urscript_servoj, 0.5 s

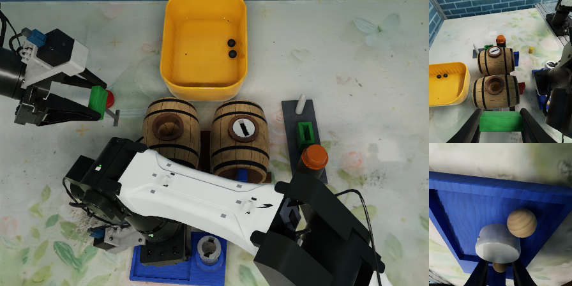R joints 63 142 121 -85 2 -28, 192 58 21, -10 -26 -96, 99 1 -11, 28. L joints 1 107 94 -81 58 99, 343 170 221, -1 -85 -53, -99 7 -8, 44. Camera 11 4 730, 46 0 -89, 0 -100 0
servoj([1.1040, 2.4743, 2.1038, -1.4758, 0.0365, -0.4969]) # right
rq_move(178) # right
servoj([0.0256, 1.8718, 1.6481, -1.4058, 1.0110, 1.7353]) # left
rq_move(133) # left

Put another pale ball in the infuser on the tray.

servoj([1.1054, 2.4832, 2.1794, -1.5448, 0.0361, -0.4950]) # right
rq_move(228) # right
rq_move(255) # left
